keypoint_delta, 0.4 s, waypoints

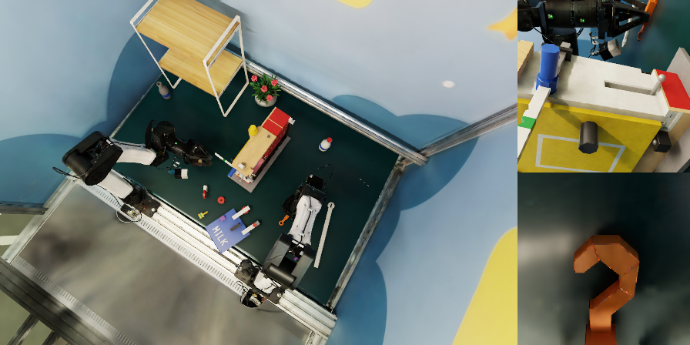R 134 987 38, -18 97 -18, 73 0 -69, 30. L -192 894 240, 92 9 -38, -18 97 -19, 49. Camera 1007, 1 98 21, 100 -1 0

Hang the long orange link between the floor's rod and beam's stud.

R498504500497500502504499496 L500500500499504499501495501
